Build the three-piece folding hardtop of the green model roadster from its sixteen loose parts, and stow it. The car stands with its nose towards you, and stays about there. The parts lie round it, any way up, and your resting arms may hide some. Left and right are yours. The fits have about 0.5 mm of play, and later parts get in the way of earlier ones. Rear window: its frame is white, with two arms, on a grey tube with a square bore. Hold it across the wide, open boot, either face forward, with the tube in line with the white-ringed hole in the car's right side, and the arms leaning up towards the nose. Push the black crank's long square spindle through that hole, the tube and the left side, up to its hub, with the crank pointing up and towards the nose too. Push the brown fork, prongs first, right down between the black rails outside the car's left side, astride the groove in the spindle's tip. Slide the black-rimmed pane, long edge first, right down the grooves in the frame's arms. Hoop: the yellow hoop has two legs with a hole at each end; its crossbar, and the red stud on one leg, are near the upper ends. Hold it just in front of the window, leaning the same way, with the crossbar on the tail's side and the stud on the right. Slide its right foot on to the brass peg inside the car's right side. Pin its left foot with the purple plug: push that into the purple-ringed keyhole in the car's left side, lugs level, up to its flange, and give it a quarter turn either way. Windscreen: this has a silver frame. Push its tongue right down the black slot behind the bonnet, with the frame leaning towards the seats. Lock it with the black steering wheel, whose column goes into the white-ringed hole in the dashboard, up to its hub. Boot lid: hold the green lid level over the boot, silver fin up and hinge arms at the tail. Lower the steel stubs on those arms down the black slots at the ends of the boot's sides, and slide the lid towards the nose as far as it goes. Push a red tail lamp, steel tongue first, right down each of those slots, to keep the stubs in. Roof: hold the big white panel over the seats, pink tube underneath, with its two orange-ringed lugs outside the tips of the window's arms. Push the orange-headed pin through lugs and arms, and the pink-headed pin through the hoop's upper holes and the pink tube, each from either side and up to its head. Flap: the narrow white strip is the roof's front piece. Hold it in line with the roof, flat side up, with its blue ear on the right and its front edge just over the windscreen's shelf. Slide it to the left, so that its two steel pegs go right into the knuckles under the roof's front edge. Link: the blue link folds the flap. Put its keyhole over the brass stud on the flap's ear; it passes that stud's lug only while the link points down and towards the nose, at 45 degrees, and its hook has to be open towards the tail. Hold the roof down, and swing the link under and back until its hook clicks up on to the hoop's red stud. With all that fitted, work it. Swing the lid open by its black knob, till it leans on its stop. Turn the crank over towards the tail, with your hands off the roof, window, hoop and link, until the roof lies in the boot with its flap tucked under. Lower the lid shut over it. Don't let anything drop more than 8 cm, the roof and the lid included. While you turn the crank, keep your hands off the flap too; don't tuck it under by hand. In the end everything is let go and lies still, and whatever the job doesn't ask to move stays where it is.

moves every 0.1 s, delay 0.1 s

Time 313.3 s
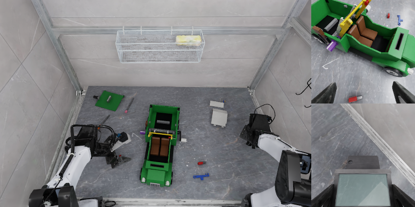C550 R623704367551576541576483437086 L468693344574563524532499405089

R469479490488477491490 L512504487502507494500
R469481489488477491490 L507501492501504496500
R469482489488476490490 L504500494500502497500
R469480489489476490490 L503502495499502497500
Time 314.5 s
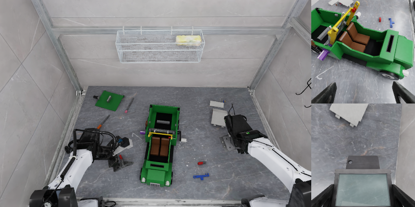C550 R593694358535581546588454514086 L471693343578559523526503404089

R474476491494478488490 L502504494496500498500
R474477491494478488490 L502504494496500498500
R474477491494477488490 L502504494496500498500
R474478491494477488490 L502504494496500498500
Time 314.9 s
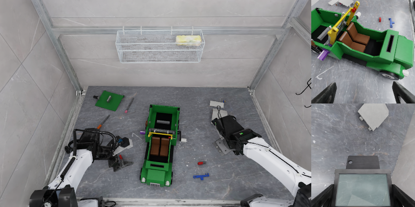C550 R583691356531582547577449539086 L471693343578558523526503404089

R484481494496484491490 L502504494496500498500
R486484494497486491490 L502503495497500498500
R487486494497487491490 L501502497
R484486495497486491490 L501501498
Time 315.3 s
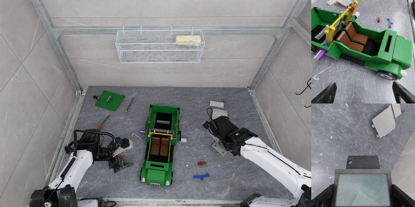C550 R578689354528583548567447552086 L471694342579558522526501403089

R489487497498490493490
R492487498499491493490
R493487498499492494490
R492487498499492494490
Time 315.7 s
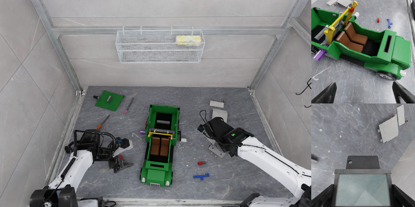C550 R573688352527584548557446562086 L471694342579558522526501403089

R492487499499492494490
R492488498499492494490
R492488498499492494490
R494488499500494495490
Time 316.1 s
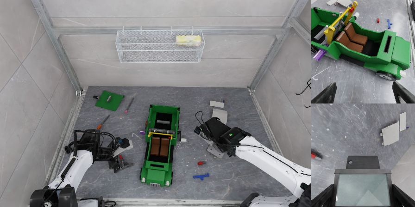C550 R570687352525584548551446567086 L471694341579557522526500403089

R496488500501496496490
R499489500502498497490
R500489501502498497490
R500489501502499497490
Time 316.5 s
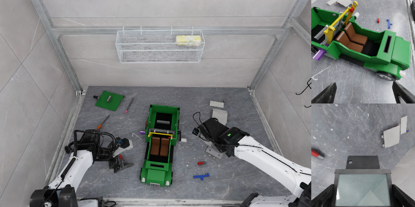C550 R570687352525584548548446569086 L471694341579557521526500403089

R500489501502499497490
R500489501502499498490
R500489501502499498490
R500489501502499498490
R500489501502499498490
R500489501502499498490
R500489501502499498490
R500490501
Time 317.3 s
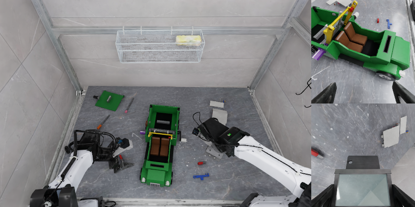C550 R570686352526584548547445569086 L471694341579557521526500403089

R500493501
R501496500
R501498499
hold
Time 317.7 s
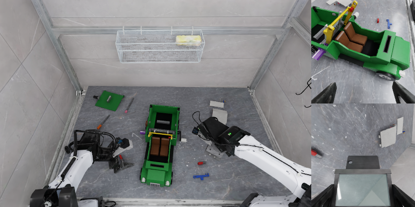C550 R570684352527583549546444569086 L471694341579557521526500403089

R490497497498493497490
R480495494496486494490
R472495493495480492490
R471497492493478490490
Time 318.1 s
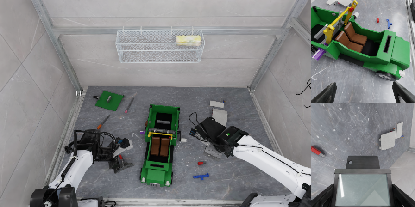C550 R564682351524583551536444575086 L471694341579557521526500403089

R473499491493478489490
R474499490493478488490
R474499490493478488490
R475499490493477488490
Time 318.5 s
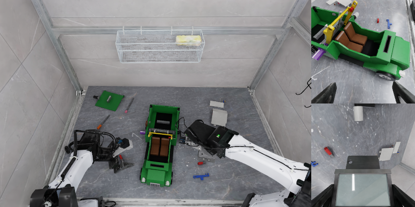C550 R554681349519584551511446584086 L471694341579557521526500403089

R475500490493477488490
R475500490493477487490
R474501490493477487490
R474502490493477487490
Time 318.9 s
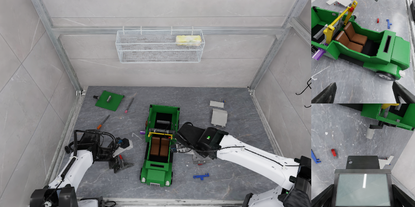C550 R544679347516584552485450586086 L471694341579557521526500403089

R475502489494476487490
R475502489494476487490
R474503489494476486490
R474503490494476486490
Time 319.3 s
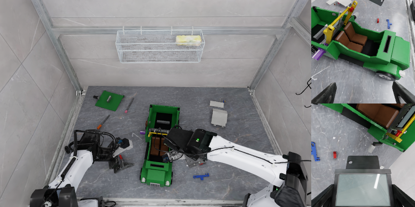C550 R534679344512585552459457580086 L471694341579557521526500403089

R475505490494476486490
R476505489494476486490
R476505489494476486490
R475505489494475485490
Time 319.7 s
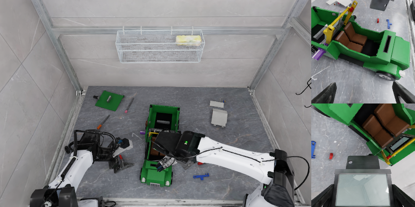C550 R525678342509585552439464571086 L471694341579557521526500403089

R475506488494475485490
R475507488494475485490
R476509487494475485490
R476509487495475485490
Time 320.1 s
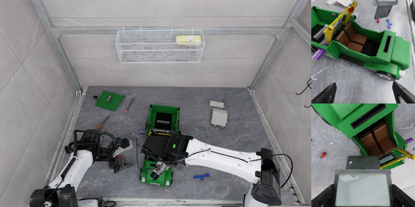C550 R513678340506585552418474552086 L471694341579557521526500403089

R478510488495476485490
R480511489495478486490
R485511491495482487490
R489511492496485488490
